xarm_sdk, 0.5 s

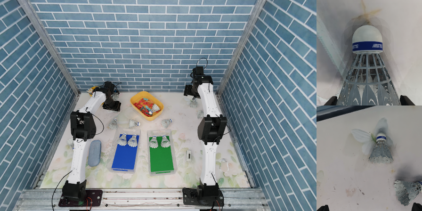R 551 -309 183, 46 -8 -89, -23 -97 -3, 85. L 549 236 31, 25 -5 -97, -21 -98 0, 61. Camera -121 -67 881, 64 -1 -77, 0 -100 1
right.set_servo_cartesian([551.4, -308.8, 183.1, -178.0, -27.7, -14.4])
right.set_gripper_position(783)
left.set_servo_cartesian([549.0, 235.7, 31.1, 179.9, -14.6, -12.3])
left.set_gripper_position(559)

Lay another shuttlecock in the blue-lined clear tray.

right.set_servo_cartesian([575.7, -336.0, 114.7, -185.1, -24.8, -12.1])
right.set_gripper_position(784)
left.set_servo_cartesian([545.7, 235.1, 103.6, 180.0, -18.1, -11.9])
left.set_gripper_position(547)
